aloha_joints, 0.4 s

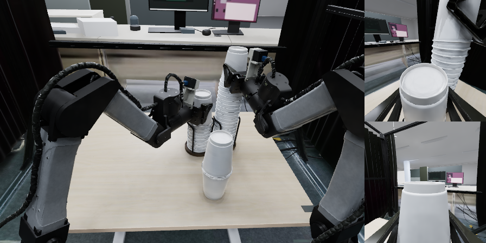R joints 17 97 45 72 0 2, 455 -170 325, 90 27 35, 30 -95 -4, 75. L joints -41 115 62 52 -1 -1, 430 -62 203, 76 -65 -3, -65 -76 2, 70. Camera -236 35 571, 83 -4 -56, -4 -100 2
[-0.717, 2.011, 1.078, 0.901, -0.010, -0.022, 0.75, 0.301, 1.687, 0.784, 1.263, 0.008, 0.042, 0.80]

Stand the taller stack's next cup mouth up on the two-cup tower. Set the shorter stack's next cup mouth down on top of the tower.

[-0.716, 1.945, 1.124, 0.789, -0.009, -0.022, 0.72, 0.297, 1.613, 0.849, 1.117, 0.002, 0.034, 0.78]
